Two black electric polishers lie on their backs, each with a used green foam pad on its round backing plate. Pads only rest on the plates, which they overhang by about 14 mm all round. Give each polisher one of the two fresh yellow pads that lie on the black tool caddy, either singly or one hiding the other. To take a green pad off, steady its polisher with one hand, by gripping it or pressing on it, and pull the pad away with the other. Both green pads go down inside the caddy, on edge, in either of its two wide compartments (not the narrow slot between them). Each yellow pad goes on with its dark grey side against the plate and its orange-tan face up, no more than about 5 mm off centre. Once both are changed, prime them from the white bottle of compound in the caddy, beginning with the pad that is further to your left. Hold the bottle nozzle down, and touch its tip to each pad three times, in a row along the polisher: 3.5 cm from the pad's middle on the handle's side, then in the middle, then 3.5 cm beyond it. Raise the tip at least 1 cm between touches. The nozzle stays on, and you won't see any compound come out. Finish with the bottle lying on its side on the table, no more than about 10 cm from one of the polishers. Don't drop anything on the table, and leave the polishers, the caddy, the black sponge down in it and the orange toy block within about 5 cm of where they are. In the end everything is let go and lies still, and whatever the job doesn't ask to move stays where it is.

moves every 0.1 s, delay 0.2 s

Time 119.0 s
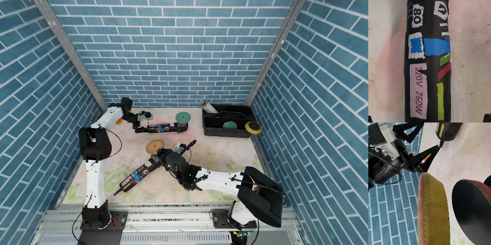C550 R474656333440537571528593475017 L445677391564576512502514401092

R506512499499500497500
R506513499498500497500
R507513499498500497500
R507513499498500497500
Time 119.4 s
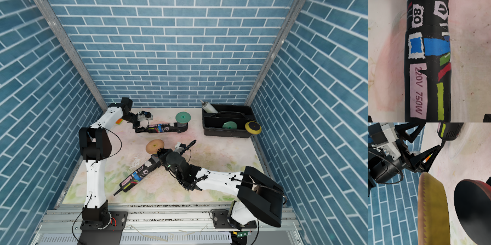C550 R474655333439536571527593476017 L445677391564576512502514401092

R507513499498500497500
R507513499498500497500
R506513499498500497500
R505511499499500497500
R503507499
R502505499
R502505499
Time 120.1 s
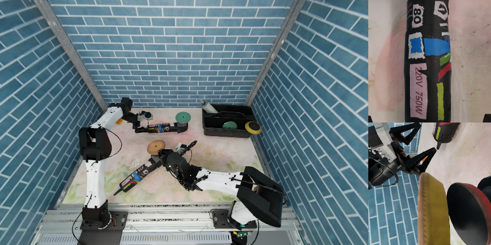C550 R475657333440538571528592475017 L445677391564576512502514401092

R502505499
R502505499
R501505499
R501504499
R501504499
R501504499
R501504499
R501504499
R501504499
R501504499
R501503499
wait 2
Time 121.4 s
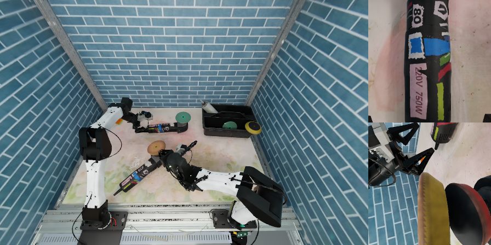C550 R476658333441539571530592475017 L445677391564576512502514401092

hold
hold
R500500500500499500540
R500500500500500500540
R500500500500500500540
